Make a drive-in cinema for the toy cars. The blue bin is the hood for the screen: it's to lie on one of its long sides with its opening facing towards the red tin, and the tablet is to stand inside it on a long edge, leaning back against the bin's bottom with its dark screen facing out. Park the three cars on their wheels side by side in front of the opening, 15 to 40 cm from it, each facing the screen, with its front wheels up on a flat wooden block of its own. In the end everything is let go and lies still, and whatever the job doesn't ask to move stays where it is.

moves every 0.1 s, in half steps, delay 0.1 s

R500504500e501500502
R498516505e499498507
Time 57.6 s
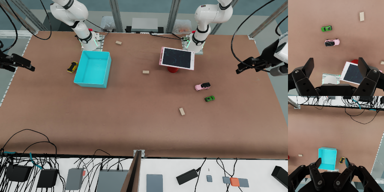C572 R361615313501600508400501496089e362568422 L621616315504600503401505490089e624565429

R497534511502500499500e498494514
R495554521504500498500e498490526
R492574533505502497500e498484539
R490590550505502497500e496480554
R490604568504502495500e497476569
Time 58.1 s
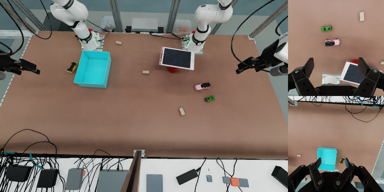C572 R361624313501599511400501497089e362567423 L621616315504600503401505490089e624565429

R490618586506502495500e496472581
R492628603505502493500e497472591
R494638620507502492500e499474595
R497644634507504492500e499476599
R498644645505504493500e501478603
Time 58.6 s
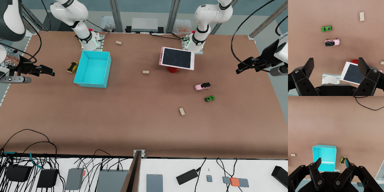C572 R358649326502599517400503499089e361564432 L621616315504600503401505490089e624565429

R501642655505504493500e503480602
R502636661504504491500e504484604
R503628663503504492500e505488601
R503616658502504495500e506490596
R505602650502504495500e506494591
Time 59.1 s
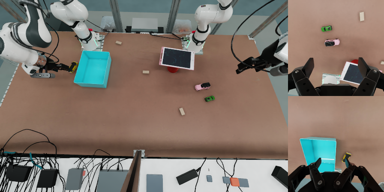C572 R357678352505597524400505502089e361562444 L621616315504600503401505490089e624565429

R507586636500504496500e507496584
R508568617499504494500e507498575
R506548591497504495500e507500566
R505526563495504496500e505500554
R504506534495502496500e506500542
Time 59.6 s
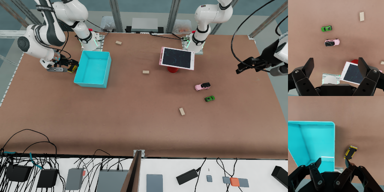C572 R358695374507596528400506505089e362561453 L621616315504600503401505490089e624565429

R504494516494502496500
R503488505494500496500
R504488503494500496500
R505490504
R505490504
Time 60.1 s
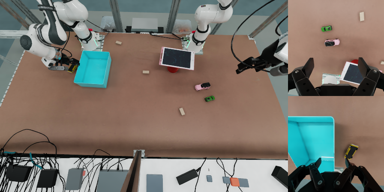C572 R358696377508596527400506506089e362561456 L621616315504600503401505490089e624565429

R503492505
R502494504
R502496504
hold
hold
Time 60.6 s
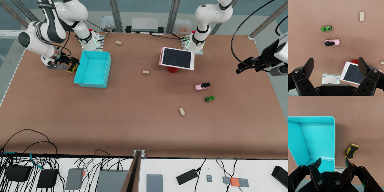C572 R358695378509596525400508506089e362561459 L621616315504600503401505490089e624565429

hold
hold
hold
hold
hold
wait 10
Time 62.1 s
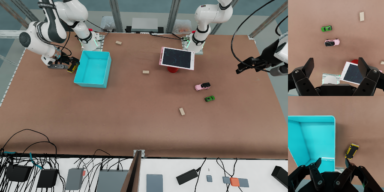C572 R358695378509596525400508505089e363561459 L621616315504600503401505490089e624565429

hold
hold
hold
hold
hold
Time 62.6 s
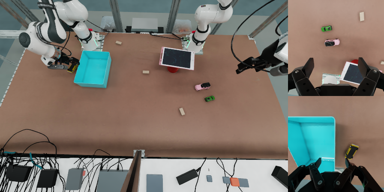C572 R358695377509596525400508505089e363561458 L621616315504600503401505490089e624565429

hold
R501516506502500499471
R504532512502500499471
R506550515502500499472
R507562519500500500487
R506550517
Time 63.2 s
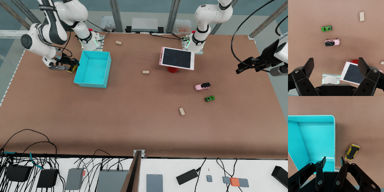C572 R358698378509596525400508506060e362561456 L621616315504600503401505490089e624565429

R507546519
R508538516
R509534513
R509528513
R508526512
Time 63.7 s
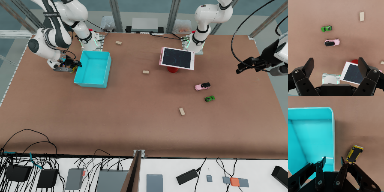C572 R359706380509596526401508507060e362561450 L621616315504600503401505490089e624565429

R508524512
R508522512
R509522513
R509524513
R508518512
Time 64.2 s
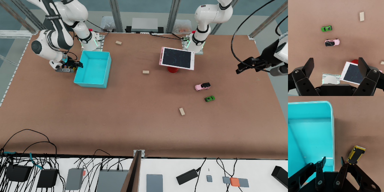C572 R359710381509596526401507507060e362561448 L621616315504600503401505490089e624565429

R507514510
R506508508
R508504507
R508504507
R508502507
R505502506
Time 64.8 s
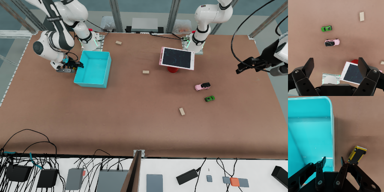C572 R359712381509596526400508506060e362562446 L621616315504600503401505490089e624565429

R505500506
R502498504
R501496502
R500496500
R500494500
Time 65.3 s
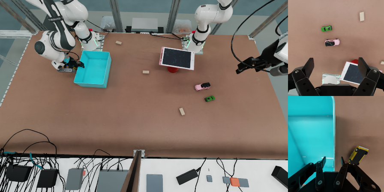C572 R360712382509596526400508505060e362562446 L621616315504600503401505490089e624565429

R498494501
R498494501
R498496501
hold
hold
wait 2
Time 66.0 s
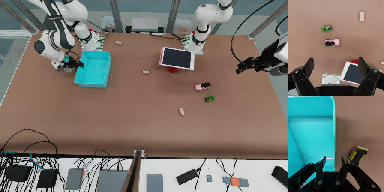C572 R360712382509596525400508505060e362561448 L621616315504600503401505490089e624565429

R498500501502500499460
R498500501502500499460
R498500501502500499460
R500500500503500501460
R500500500501500502472
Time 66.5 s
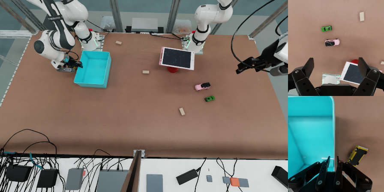C572 R360712382509596525400508505024e362561448 L621616315504600503401505490089e624565429

R502500499501500502481
R502500499501500502491
R501500497501500502495
R501500497501500502495
R501500497501500502495
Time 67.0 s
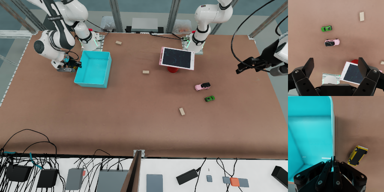C572 R360712382509596525400508505005e362561448 L621616315504600503401505490089e624565429

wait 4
R499478498
R499454498
R508416494498500510495
R518382491496498518495
R537362485492494533495
R553356482491492543495
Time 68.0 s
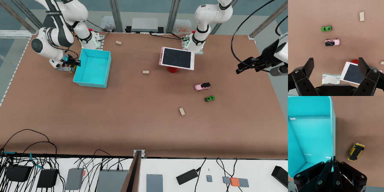C572 R362702381504596529400503506005e363561453 L621616315504600503401505490089e624565429

R562366481490490550495
R564378480489490553495
R560394476491492552495
R558406473493492551495
R558416468496492549495
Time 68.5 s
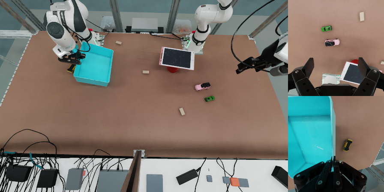C572 R375679379471593523405470501005e368562467 L621616315504600503401505490089e624565429

R562424464498492548495
R567438459499494550495
R572448456501494549495
R576462454502494548495
R577472454504494547495
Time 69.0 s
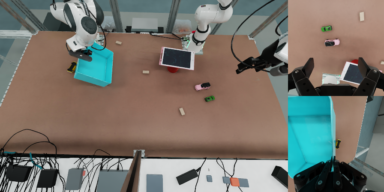C572 R386663377439578517421438500005e373562458 L621616315504600503401505490089e624565429

R577484454504494547495
R577492454504496547495
R580502454504496547495
R581508456505496549495
R582518458505496549495
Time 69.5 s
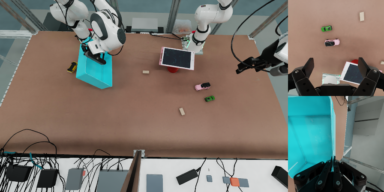C572 R399657372416553512446416499005e380567431 L621616315504600503401505490089e624565429

R584526461503496550495
R578536464504496547495
R569542467504498543495
R555542472506500538495
R534540478504502525495
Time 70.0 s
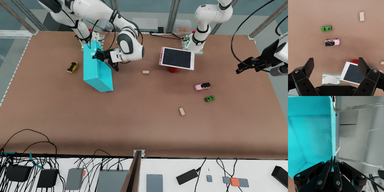C572 R413661367403525507475403498005e395584408 L621616315504600503401505490089e624565429

R519536484505504513495
R505530488503504505495
R497520490
R495516491
R496518493
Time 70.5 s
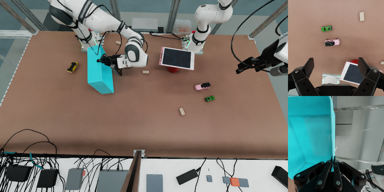C572 R416667366402518508482402499005e402595402 L621616315504600503401505490089e624565429

R497524495
R497530495
R497528495
R497524495
R497518495
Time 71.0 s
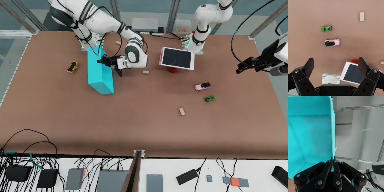C572 R416669366402517509483402499005e402595401 L621616315504600504401505490089e624565429

R499514494
R499510494
R499506494
R500504496
hold
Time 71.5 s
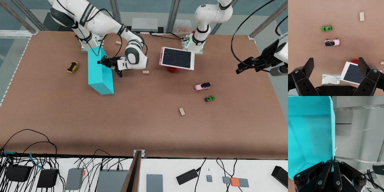C572 R416671365402517509483401499005e403596401 L621616315504600504401505490089e624565429

hold
hold
hold
hold
hold
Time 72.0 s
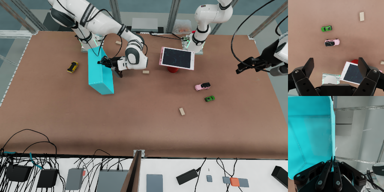C572 R416671365402517509483402497005e403597401 L621616315504600504401505490089e624565429

R498498501503500501540
R498498501503500501540
R498498501501500502540
R500500500500500500538
R500502500500500500525
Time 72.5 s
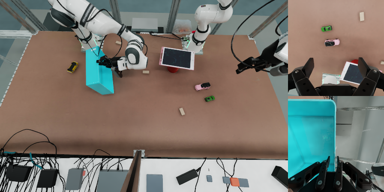C572 R416670365402516509483401496036e403597401 L621616315504600504401505490089e624565429

R500502500500500500512
hold
hold
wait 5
R524498499
R546494497
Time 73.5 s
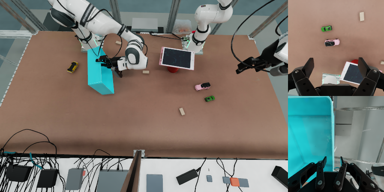C572 R416670365402516509483401497055e404597401 L621616315504600504401505490089e624565429

R570476496496504497500
R582458494493508495500
R528436497487516489500
R467420501482522482500
R412408507480528479500
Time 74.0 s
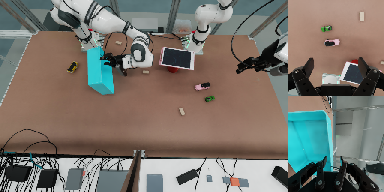C572 R425664364402519510481402501055e407598403 L621616315504600504401505490089e624565429

R376398517476532474500
R360396525473532473500
R355398534471530474500
R356404540470528477500
R360412543470526477500
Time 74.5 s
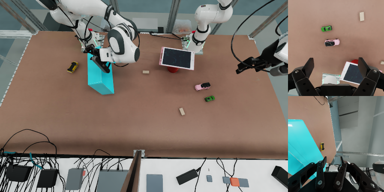C572 R406644362409535524469407518055e390580411 L621616315504600504401505490089e624565429

R360420543472526476500
R359424541474528475500
R372442539475526477500
R386460536477524478500
R399476536478522480500
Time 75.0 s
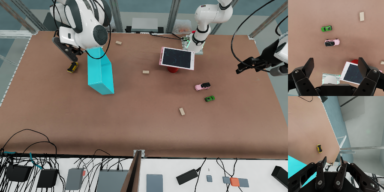C572 R382627365419550531462416539055e376565433 L621616315504600504401505490089e624565429

R431492531486516485500
R431504529486516485500
R426512527484518481500
R414516526481520481500
R428514526484518481500
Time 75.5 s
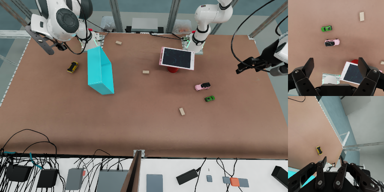C572 R366622367427560533461424551055e371562446 L621616315504600504401505490089e624565429

R427518529484518481500
R427526529481518481500
R420532528480520479500
R438530528484516481500
R436534528484518481500
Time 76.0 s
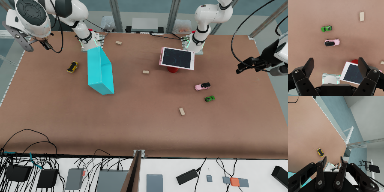C572 R351624368436569534460433562055e367561456 L621616315504600504401505490089e624565429

R435538527482518482500
R427544524479520481500
R442538523482516482500
R440540524482518482500
R439540525481518481500
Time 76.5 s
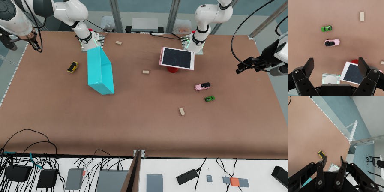C572 R336629370446577534462442572055e365562462 L621616315504600504401505490089e624565429

R431544524478520480500
R447536523482516482500
R444538522482518482500
R445538519481518481500
R435542518478520480500
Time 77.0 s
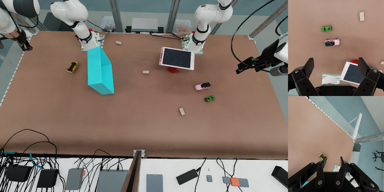C572 R322634371455584531465451580055e364562467 L621616315504600504401505490089e624565429

R450536517482518482500
R447536518480518483500
R446536517479520481500
R438538516477520481500
R452532516480518483500
